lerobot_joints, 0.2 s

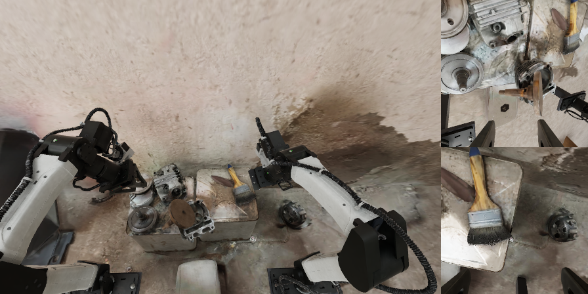R joints 20 82 66 -56 2 5, 295 -212 141, 30 7 -95, 24 -97 1, 85. L joints -10 78 79 -80 26 -20, 235 197 223, 10 -46 -88, 11 -88 47, 40. Camera -88 -32 815, 62 -3 -78, -3 -100 2
{"right_j1.pos": 19.6, "right_j2.pos": 81.9, "right_j3.pos": 66.0, "right_j4.pos": -55.9, "right_j5.pos": 2.1, "right_j6.pos": 5.4, "right_grip.pos": 90, "left_j1.pos": -9.8, "left_j2.pos": 77.6, "left_j3.pos": 79.2, "left_j4.pos": -80.4, "left_j5.pos": 25.6, "left_j6.pos": -19.8, "left_grip.pos": 42}

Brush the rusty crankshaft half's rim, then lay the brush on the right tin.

{"right_j1.pos": 23.0, "right_j2.pos": 85.7, "right_j3.pos": 64.2, "right_j4.pos": -50.9, "right_j5.pos": 3.3, "right_j6.pos": 8.1, "right_grip.pos": 90, "left_j1.pos": -12.0, "left_j2.pos": 78.1, "left_j3.pos": 74.8, "left_j4.pos": -75.0, "left_j5.pos": 32.7, "left_j6.pos": -25.3, "left_grip.pos": 42}
